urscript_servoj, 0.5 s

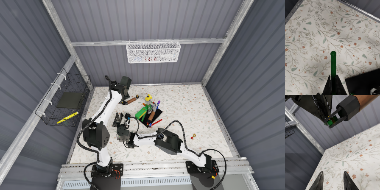R joints 72 147 103 48 59 32, 328 239 147, 97 22 4, 20 -79 -58, 33. L joints -19 104 103 -66 -23 -45, 418 228 220, 47 26 -84, 50 -87 2, 7. Camera -118 74 898, 64 -1 -77, -3 -100 -1
servoj([1.2578, 2.5650, 1.7893, 0.8377, 1.0329, 0.5539]) # right
rq_move(164) # right
servoj([-0.3373, 1.8176, 1.7945, -1.1449, -0.4065, -0.7775]) # left
rq_move(235) # left

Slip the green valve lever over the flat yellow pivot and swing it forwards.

rq_move(163) # right
servoj([-0.3298, 1.8213, 1.8018, -1.1510, -0.3916, -0.7745]) # left
rq_move(255) # left
